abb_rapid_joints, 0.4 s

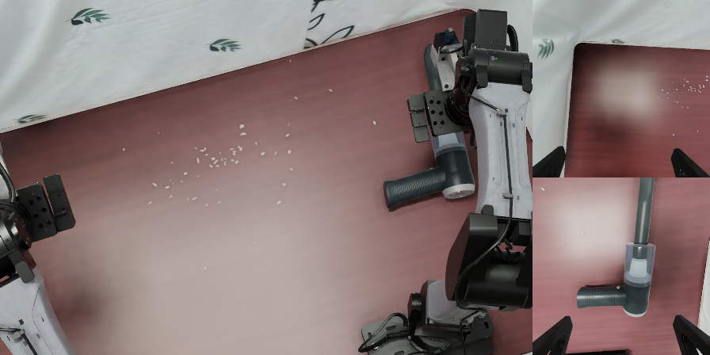R joints -22 88 76 -70 -3 -16, 277 -337 155, 13 0 -99, -11 -99 -1, 95. L joints 14 77 97 -83 7 11, 276 278 311, 47 0 -88, 2 -100 1, 95. Camera -81 57 1312, 29 -9 -95, -28 -96 0
T_ROB_R: MoveAbsJ [-22.3,88.4,76.0,-70.5,-2.6,-16.5], vmax, fine, tool0;
T_ROB_R: g_MoveTo 94.6;
T_ROB_L: MoveAbsJ [13.7,76.7,97.2,-83.0,6.6,10.5], vmax, fine, tool0;
T_ROB_L: g_MoveTo 94.6;

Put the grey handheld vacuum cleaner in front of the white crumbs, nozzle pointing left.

T_ROB_R: MoveAbsJ [-25.1,94.7,73.7,-67.1,-0.8,-17.9], vmax, fine, tool0;
